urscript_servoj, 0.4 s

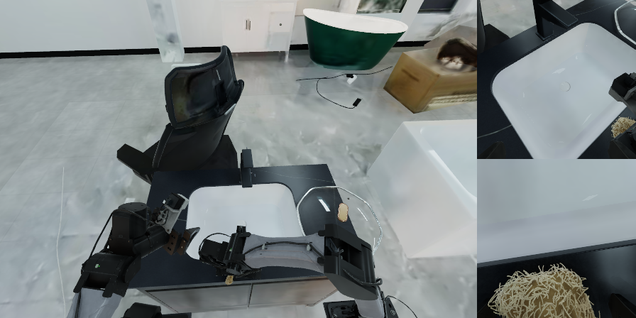R joints 71 118 85 -55 12 79, 156 51 18, 20 -4 -98, -14 -99 1, 91. L joints -11 42 44 -41 24 18, 230 202 211, 62 -52 -59, -64 -77 1, 82. Camera -62 64 808, 66 -4 -75, -6 -100 0
servoj([1.2409, 2.0678, 1.4918, -0.9520, 0.2147, 1.3751]) # right
rq_move(2) # right
servoj([-0.1899, 0.7363, 0.7761, -0.7206, 0.4200, 0.3097]) # left
rq_move(27) # left

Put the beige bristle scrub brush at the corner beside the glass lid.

servoj([1.2345, 2.0671, 1.4845, -0.9465, 0.2099, 1.3756]) # right
rq_move(0) # right
rq_move(25) # left
